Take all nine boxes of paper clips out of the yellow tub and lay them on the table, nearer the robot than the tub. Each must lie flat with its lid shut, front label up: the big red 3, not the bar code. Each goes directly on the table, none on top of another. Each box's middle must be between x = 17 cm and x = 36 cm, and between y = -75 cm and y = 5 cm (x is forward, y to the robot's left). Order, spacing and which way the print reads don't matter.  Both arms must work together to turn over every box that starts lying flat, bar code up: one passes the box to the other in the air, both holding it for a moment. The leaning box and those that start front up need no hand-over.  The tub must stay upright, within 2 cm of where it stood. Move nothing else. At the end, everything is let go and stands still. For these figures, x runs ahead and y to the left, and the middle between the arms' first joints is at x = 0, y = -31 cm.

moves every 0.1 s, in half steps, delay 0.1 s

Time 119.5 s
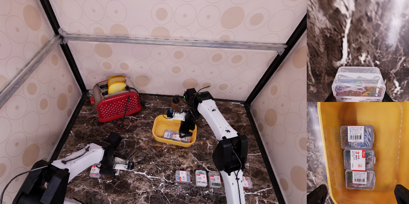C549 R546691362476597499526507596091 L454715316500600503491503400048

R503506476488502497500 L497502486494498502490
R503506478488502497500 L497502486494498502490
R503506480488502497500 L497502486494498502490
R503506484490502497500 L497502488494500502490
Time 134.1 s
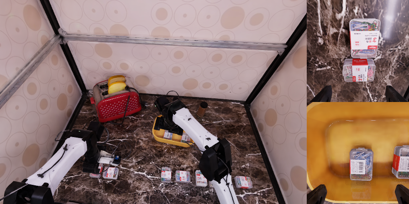C549 R526693361506598519597499476094 L442697316499600499492499400074

R501542512500502502478
R503562514500502500488
R505570512
R504556508
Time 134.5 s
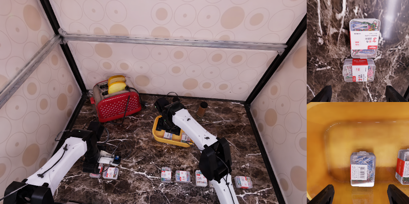C549 R526698362506598520597499475072 L442697316499600499492499400074

R504548508
R502540506
R504534504
R506534500
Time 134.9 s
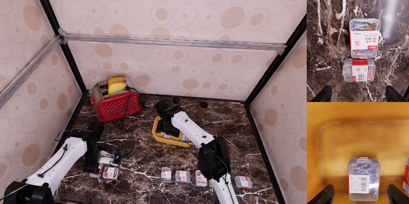C549 R526704363506598520597499475072 L442697316499600499492499400074

R506532500
R506532498
R506530496
R506532496
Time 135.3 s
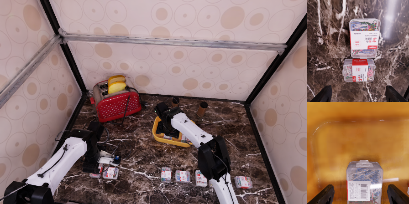C549 R526707364506598520597500475072 L442697315499600499492499400074

R506534494496498498500
R506528494
R506522494
R508518492
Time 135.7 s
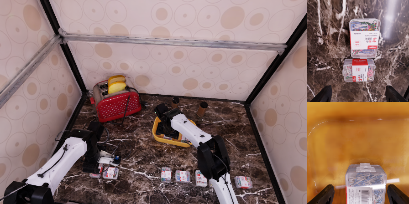C549 R526710364506598520597500475072 L442697315499600499492499400074

R508516492
R508516492
R506512494
R504506498
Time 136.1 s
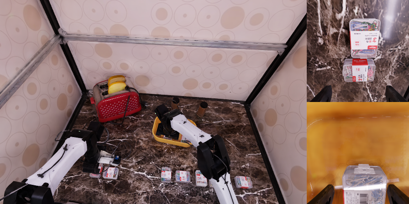C549 R527711363506598520597499474072 L442697315499600499492499400074

hold
hold
hold
hold
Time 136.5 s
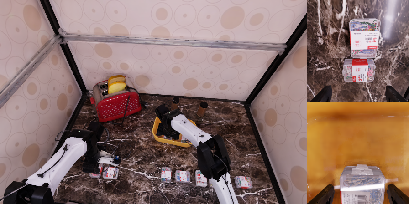C549 R527712363506598519597499475072 L442697315499600499492499400074

hold
hold
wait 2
R500500500498502502460 L500500500500500500520
R498500500498502502460 L500500500500500500520
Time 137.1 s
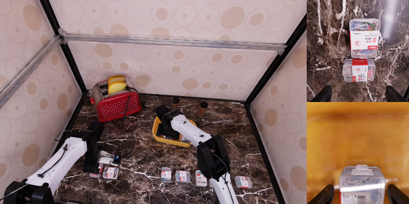C549 R527712363507598519597498475063 L442697315499600499492499400079

R498498500500502502460 L500500500500500500510
R498498500500500502460
R498498500500500502460
R498498500500500502460
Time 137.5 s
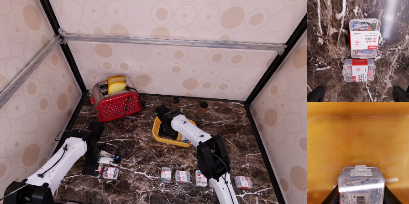C549 R527712363507598519597498475048 L442697315499600499492499400093

R500486496498500500490
R502474492494500498490
R505456490494500498490
R507440490
R502420492500500502490
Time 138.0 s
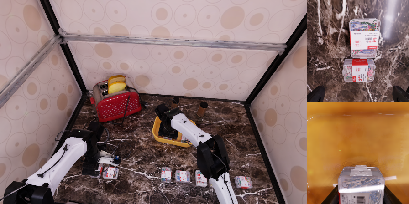C549 R527710363507598517597497475048 L442697315499600499492499400093

R498402492502500506490
R482384501511498525490 L524490499497500484500
R470376504517496543490 L550480501494498468500
R468372494522494563490 L578460509493498445500
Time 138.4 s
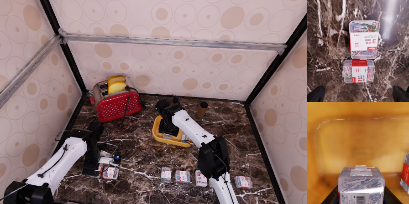C549 R526702362503599516597501475048 L443696315502600498492499400093

R464360494527490580490 L595444520494498432500
R463364488531488584490 L606432530495498422500
R455370489535486584490 L614426531493500415500
R447386475535484584490 L620420535495502410500
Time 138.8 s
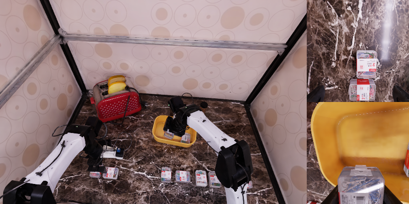C549 R527690358473594520592531475049 L456689318532595497494499400093

R446392463535484586490 L622414539498502406500
R445390455535484590490 L623414545504504404500
R445380453536484594490 L627412558510506402500
R451374455540486599490 L629420552508506402500
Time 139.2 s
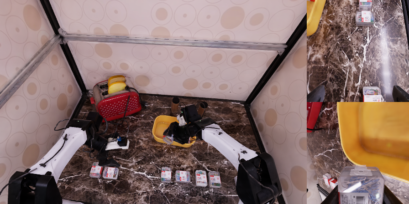C549 R525686348442578523576562480049 L472680322568574495493499400093

R455370451542486599490 L632426540504508402500
R459370449542488599490 L627442528498506408500
R461366452544488597490 L619454523495506414500
R466362460545492591490 L604452532501502422500
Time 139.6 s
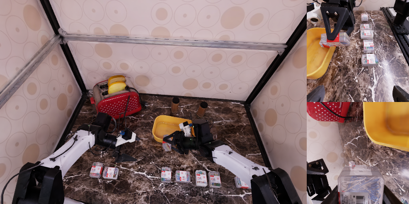C549 R522682337416547528545588484049 L491675325591540492492500400093

R470360462547494583490 L596440540506498426500
R476378466536494568490 L586448535500498438500
R480404469525494554490 L581464523491500445500
R481424475520492537490 L565466512491500455500
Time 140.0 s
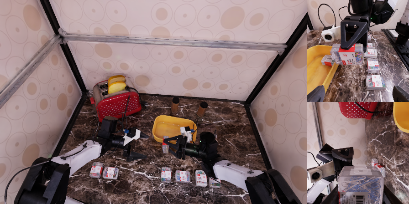C549 R520676333407517532514598490049 L501674328598519494494498400093

R487436481519494523490 L548462505496502462500
R491440487519494517490 L532456502502502468500
R491450487517494511490 L520454501507500476500
R491458485515494509490 L510458505511500483500
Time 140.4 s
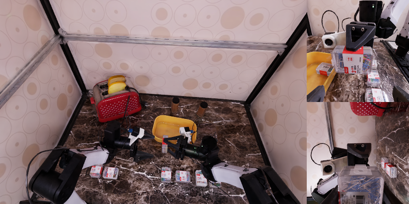C549 R519672332406508532505600492049 L507674329600507493494491401093

R493462488516496507490 L506466506513500489500
R493464488516496507490 L504480504510500493500
R497470490514498505490 L502488504508500494500
R498478494510498505490 L502490504508498494500
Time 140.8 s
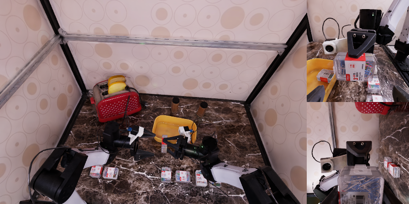C549 R518670331405504530503600495049 L507670329600503493494493400093

R502484496506500502490 L502492504506498496500
R500494498 L502496504
R500500500
hold
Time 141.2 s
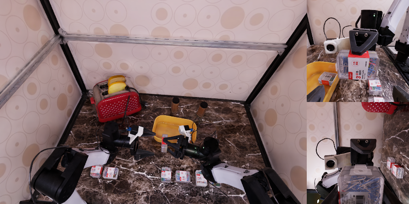C549 R518667330405501530501600499049 L508669329600501493493496400093

R500504502
R500504502
R500504502
R500504502
R500504502
R500504502
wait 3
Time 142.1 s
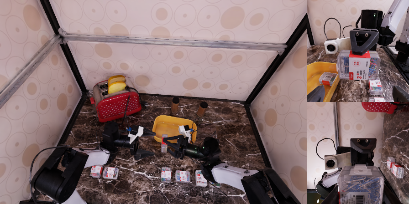C549 R518667330405501530501600499049 L508669330600501494494496400093

hold
hold
hold
L516498503502502500500
L534496506
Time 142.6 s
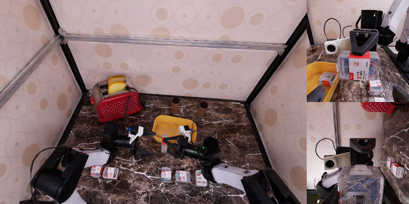C549 R518667330405502530501600498049 L508669329600501494494496400093

L544494509
L545490513504498500500
L539490510504496500500
L536490506504496500500
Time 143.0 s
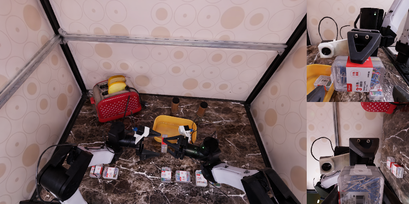C549 R518667330405502530501600498049 L514669329600502491491495400093

L534494502504496500500
L534494500504496500500
L524494503506496498500
L513492509506496498500
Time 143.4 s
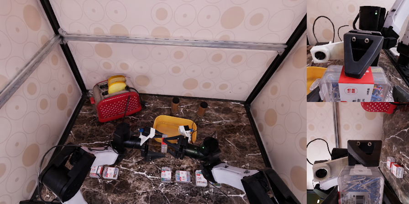C549 R518667330405502530501600498049 L520670327600503492492495400093

L503490512506496498500
L501488512506498496500
L501488510506498496500
L502488508506500496500
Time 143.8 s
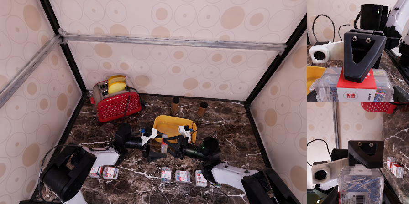C549 R518667330405502530501600498049 L521670328600503493493495400093

L502486506506500496500
L502488506506500498500
L500494502
hold
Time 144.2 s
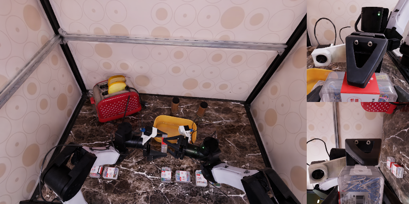C549 R518667330405502530501600498049 L521669328600503493493497400093

hold
hold
L498500500498500500460
L498500500498500500460
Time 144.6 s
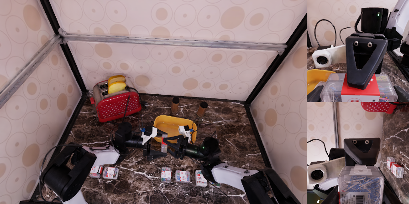C549 R518667330405502530501600498049 L521669329600502493493498400084

L498500500498500500460
L498500500498500500460
L498500500498500500460
L498500500498500500460
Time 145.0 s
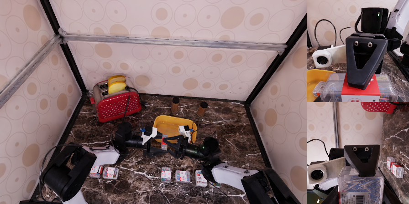C549 R518667330405502530501600498049 L521669329600502493493498400068

hold
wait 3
R500500500500500500524
R500500500500500500524
R500500500500500500522
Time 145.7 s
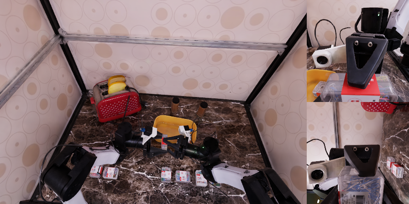C549 R518667330405502530501600498060 L521669329600502494494497400068

L502500496
L502500494
L502500494
L502500494
R512500493500498500500 L502500494
R525500485500496500500 L502500496
R539514482492496498500 L482510495496502504490
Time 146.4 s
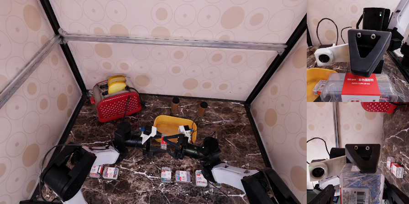C549 R518667330404502529501600499072 L521669329600502494494496400068

R551530479482498495500 L464522494488504507490
R553534487481500479500 L451528489489502521490
R550534495482502465500 L440522490494498534490
R549538511481504443500 L429524478503498554490
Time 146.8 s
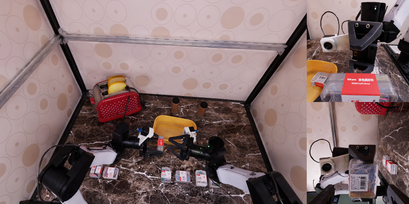C549 R525670330405508531506600494072 L516673329600508494494491401068

R551546523480504425500 L420538467504500572490
R557568523473506408500 L402560458502502592490
R569592516466506396500 L381582445497502612490
R580600509463506388500 L360584431499506624490
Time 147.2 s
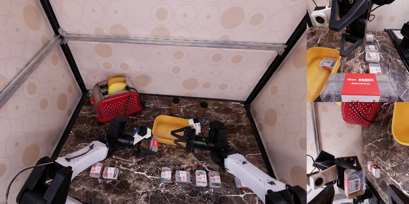C549 R530668338412533535533594494072 L508673328595530497498496400068

R588606505459504383500 L345576419500510630490
R590604497459502385500 L342572420504512630490
R587596487459500389500 L348570427504512626490
R577580487464500400500 L363576438503510618490
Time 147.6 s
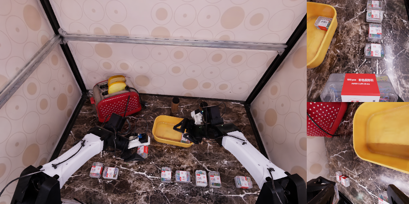C549 R538674348442574534573566483072 L493682324569572500500500400068

R572562494469500408500 L381576451503508610490
R574550496471502412500 L396568466504504600490
R574544500473504414500 L409562475504502592490
R566540504475504420500 L429562482502498572490
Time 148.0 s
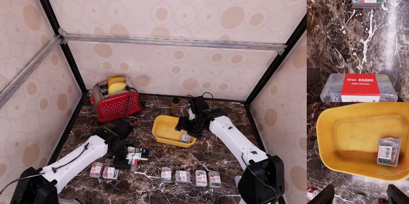C549 R544680353476593527593530479072 L479693317527596501492503400068

R560536506477506422500 L447560485501494554490
R548540507481506443500 L461566488500492532490
R538546504486504459500 L475572490499492518490
R535552490486504473500 L483568491497494512490
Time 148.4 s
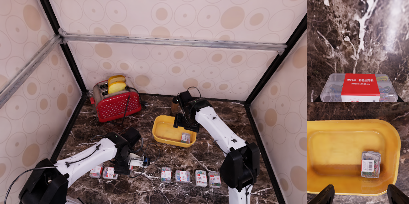C549 R547685360504597523598501478072 L474703315504600503491503400068

R531552484487504483500 L486562493498496508490
R525540481489504487500 L487552491495498510490
R521532479489504489500 L481546485493498512490
R521522481489504489500 L483530485493498512490
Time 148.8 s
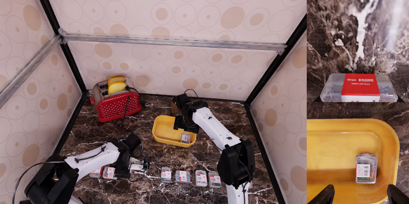C549 R548690361510597521597495477072 L473712315503600503492503400068

R521520481489504491500 L483516485493498510490
R521520481489504491500 L485506487494498508490
R521520479489504491500 L483504485493498510490
R517518481490502491500 L481504483493498510490
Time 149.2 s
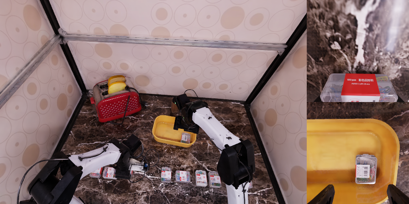C549 R548690361510597521597495477072 L473715315503600503491503400068

R513516483490502493500 L481504483491498510490
R509512487492502496500 L481504483491498510490
R506506492 L485504485494498508490
R502500496 L489502489496498506490
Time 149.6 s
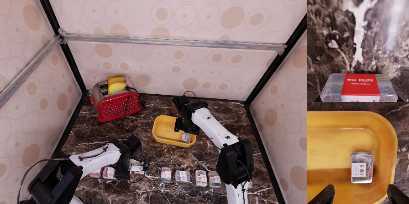C549 R550692359513598517597491477072 L472715314501600502492502400068

L492502494
L496500496
hold
hold
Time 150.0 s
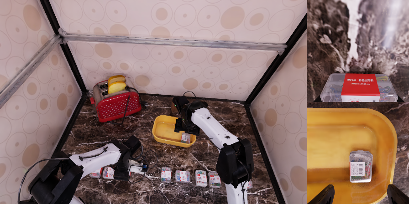C549 R550693358514598516597490478072 L471715313499600500493500400068

hold
hold
R502518506 L502500502500500500527
R501540512504500500500 L502498502500502500527
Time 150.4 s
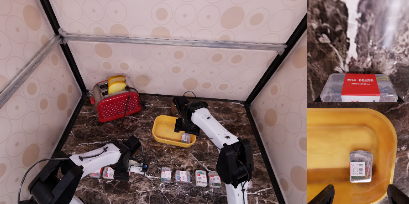C549 R550693358514598516597490477072 L471715313499600500493500400069

R503558516 L502494500500502500523
R505566520 L500492500
R504562526 L500480500
R504558526 L502468502
